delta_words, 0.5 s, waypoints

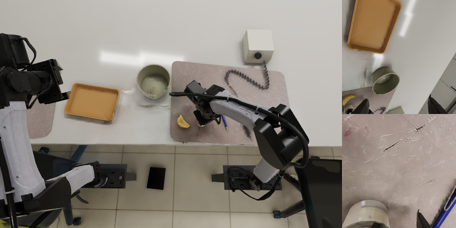R 154 846 253, 18 98 7, 87 -19 46, 35. L -328 554 279, 1 87 49, -25 -47 85, 65. Camera 871, -1 95 30, 100 1 0

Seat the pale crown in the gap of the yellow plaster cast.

R right 3 up 2 away 1 tipright 1 open 36 L right 0 close 1
